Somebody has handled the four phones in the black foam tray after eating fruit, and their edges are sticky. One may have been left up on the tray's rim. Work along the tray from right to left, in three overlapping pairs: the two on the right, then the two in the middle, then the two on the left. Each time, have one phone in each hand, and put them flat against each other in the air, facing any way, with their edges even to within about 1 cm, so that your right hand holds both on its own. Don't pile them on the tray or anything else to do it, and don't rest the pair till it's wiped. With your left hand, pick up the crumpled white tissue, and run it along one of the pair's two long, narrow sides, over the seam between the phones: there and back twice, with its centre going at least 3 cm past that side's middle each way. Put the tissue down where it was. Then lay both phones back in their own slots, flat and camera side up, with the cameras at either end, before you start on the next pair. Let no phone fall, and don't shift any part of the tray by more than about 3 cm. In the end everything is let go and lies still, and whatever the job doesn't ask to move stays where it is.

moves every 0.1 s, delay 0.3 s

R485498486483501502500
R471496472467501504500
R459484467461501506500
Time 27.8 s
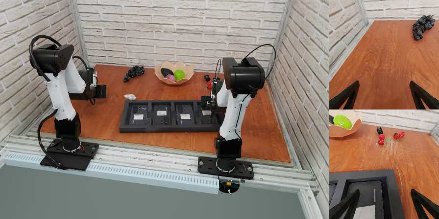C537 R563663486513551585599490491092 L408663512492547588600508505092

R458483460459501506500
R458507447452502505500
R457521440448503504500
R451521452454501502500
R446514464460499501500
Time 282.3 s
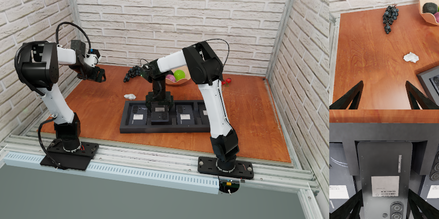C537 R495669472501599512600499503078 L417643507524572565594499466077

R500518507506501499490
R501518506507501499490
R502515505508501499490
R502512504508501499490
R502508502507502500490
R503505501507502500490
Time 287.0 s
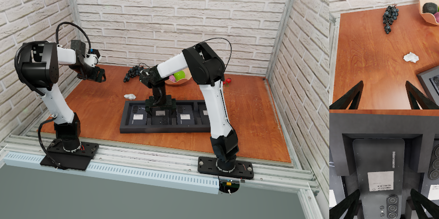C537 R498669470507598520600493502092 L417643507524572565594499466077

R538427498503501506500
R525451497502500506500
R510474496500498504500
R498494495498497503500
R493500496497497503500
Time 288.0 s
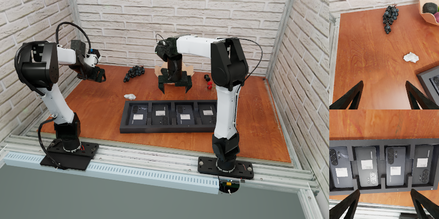C537 R512641469503597524600497501092 L417643507524572565594499466077

R497500502
R498500502
R499500502
R499501502
R499501502
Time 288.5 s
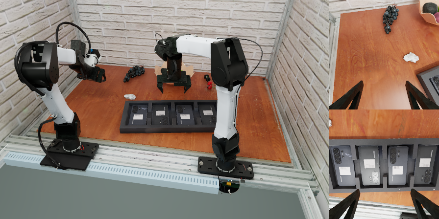C537 R511640469501597524600499502092 L417643507524572565594499466077

hold
hold
hold
hold
hold
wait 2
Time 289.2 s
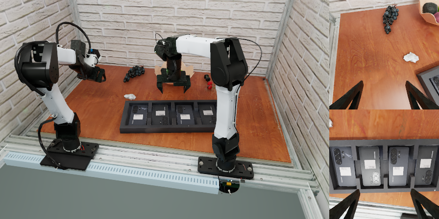C537 R510640470500597524600499502092 L417643507524572565594499466077

hold
hold
hold
hold
hold
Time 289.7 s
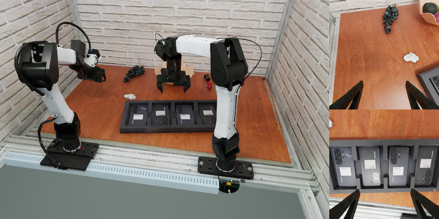C537 R510640470500597524600499502092 L417643507524572565594499466077

hold
hold
hold
hold
hold
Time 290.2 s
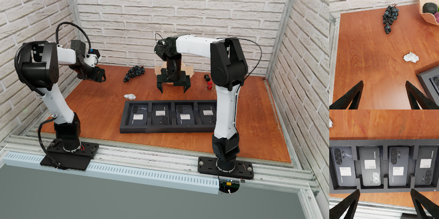C537 R510640470500597524600499502092 L417643507524572565594499466077

done
